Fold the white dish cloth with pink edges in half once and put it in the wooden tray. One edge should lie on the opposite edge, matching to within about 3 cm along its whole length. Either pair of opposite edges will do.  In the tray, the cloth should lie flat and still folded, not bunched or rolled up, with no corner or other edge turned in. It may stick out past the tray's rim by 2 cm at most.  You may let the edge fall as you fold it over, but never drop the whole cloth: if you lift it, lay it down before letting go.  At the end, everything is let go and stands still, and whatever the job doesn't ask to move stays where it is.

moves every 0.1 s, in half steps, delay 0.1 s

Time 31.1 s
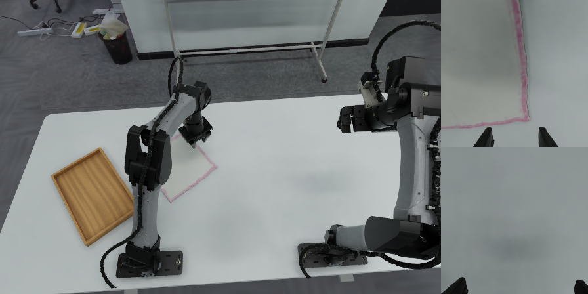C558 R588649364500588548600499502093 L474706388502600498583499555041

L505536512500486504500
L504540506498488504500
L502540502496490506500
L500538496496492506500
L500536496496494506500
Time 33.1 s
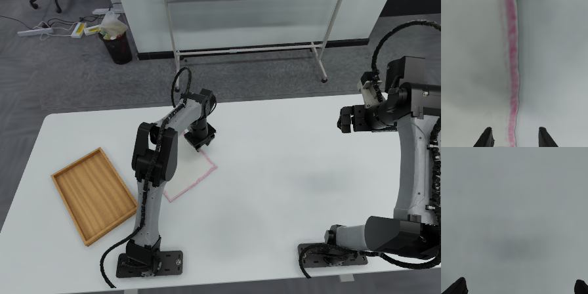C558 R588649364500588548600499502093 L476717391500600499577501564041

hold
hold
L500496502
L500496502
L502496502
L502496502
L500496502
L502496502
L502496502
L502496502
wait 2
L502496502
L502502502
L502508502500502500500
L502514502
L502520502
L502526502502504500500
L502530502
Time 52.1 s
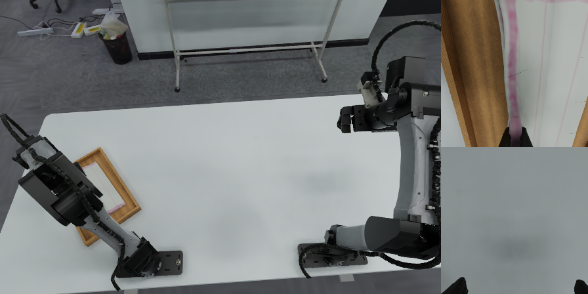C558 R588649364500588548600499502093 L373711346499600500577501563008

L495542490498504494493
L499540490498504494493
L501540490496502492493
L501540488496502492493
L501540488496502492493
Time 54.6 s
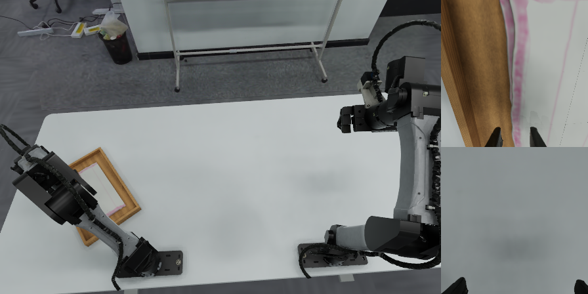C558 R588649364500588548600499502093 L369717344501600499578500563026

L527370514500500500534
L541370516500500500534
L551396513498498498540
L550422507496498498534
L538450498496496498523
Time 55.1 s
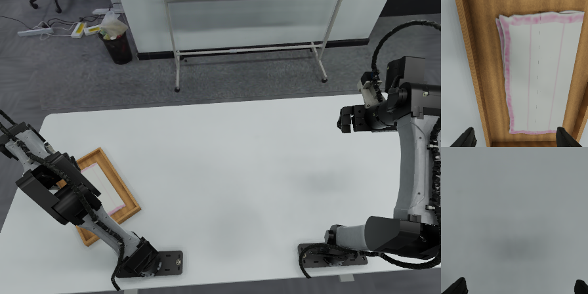C558 R588649364500588548600499502093 L371697349500600500579500561079

L524466493498494500506
L514470495
L508470496502496504500
L506470498504496504500
L506470500504496504500
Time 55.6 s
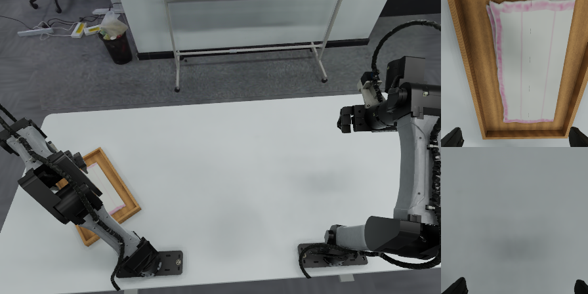C558 R588649364500588548600499502093 L374696348503600497579500562093

L504474502504498504500
L504482502
L502494500
hold
L500504500
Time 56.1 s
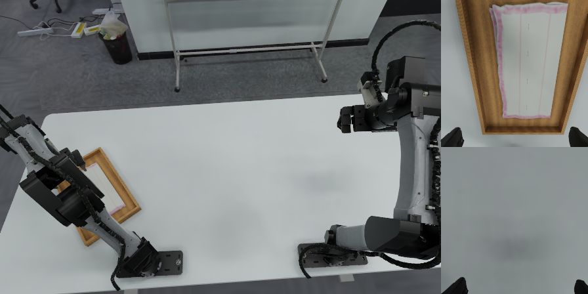C558 R588649364500588548600499502093 L375692348501600499578500562093

L500504500
L500504500
L500504500
L500504500
hold
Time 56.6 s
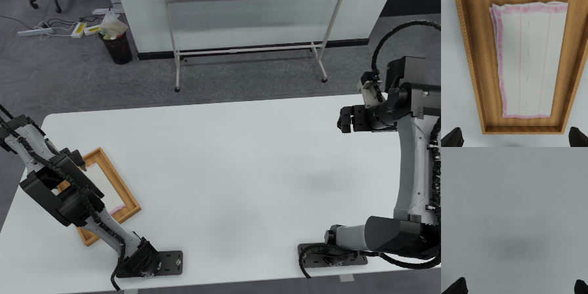C558 R588649364500588548600499502093 L375692348501600499578500563093

hold
hold
hold
hold
hold
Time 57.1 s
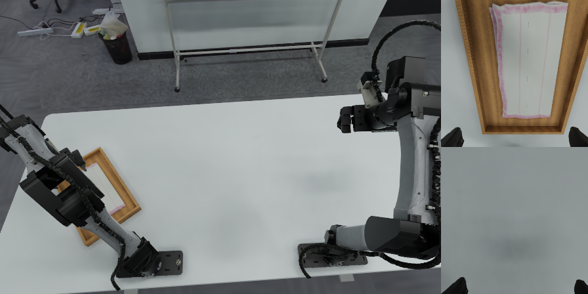C558 R588649364500588548600499502093 L375692348501600499578500563093

hold
hold
hold
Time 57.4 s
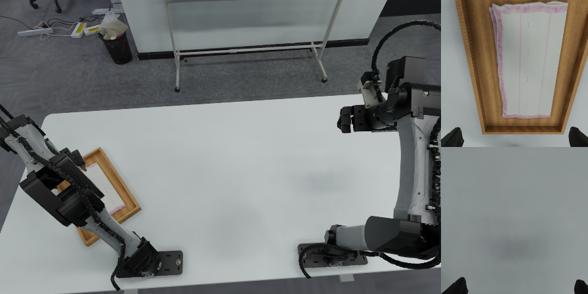C558 R588649364500588548600499502093 L375692348501600499578500563093

hold
hold
hold
hold
hold
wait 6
done
